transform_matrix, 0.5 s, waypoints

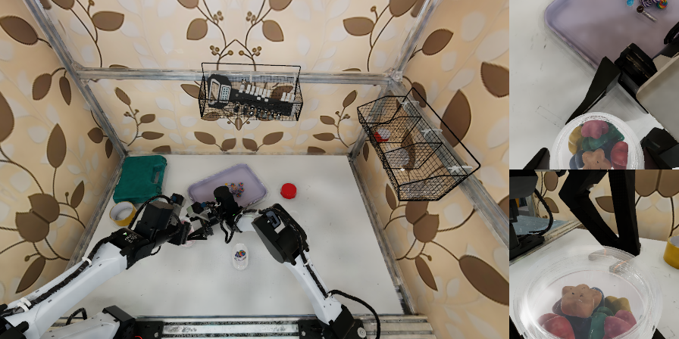R 301 179 76, -44 90 -8, 90 44 -2, 65. L 296 182 127, 61 -17 -77, -29 -96 -1, 66. Camera -61 -50 850, 64 -3 -77, -1 -100 2
right matrix: -0.018 0.899 -0.437 0.301 0.076 0.437 0.896 0.179 0.997 -0.017 -0.076 0.076; gripper: 0.065
left matrix: 0.740 -0.287 0.608 0.296 -0.229 -0.958 -0.173 0.182 0.632 -0.011 -0.775 0.127; gripper: 0.066

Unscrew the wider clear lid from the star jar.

right matrix: -0.018 0.905 -0.426 0.304 0.078 0.426 0.901 0.178 0.997 -0.017 -0.079 0.076; gripper: 0.048
left matrix: 0.733 -0.256 0.631 0.298 -0.192 -0.967 -0.168 0.182 0.653 0.002 -0.758 0.146; gripper: 0.048
